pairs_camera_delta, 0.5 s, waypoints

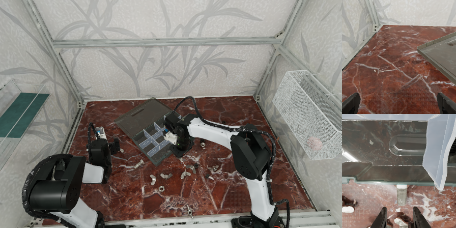R 42 192 856, -7 63 78, 72 -51 48, 31. L -327 127 875, -31 -42 85, 95 -18 26, 93. Camera 816, 0 -67 -74

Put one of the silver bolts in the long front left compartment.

R: position x=-2 y=-3 z=+0 rotation rx=+2.7 ry=-1.3 rz=+1.4 grip=-1 | L: position x=+0 y=+0 z=+0
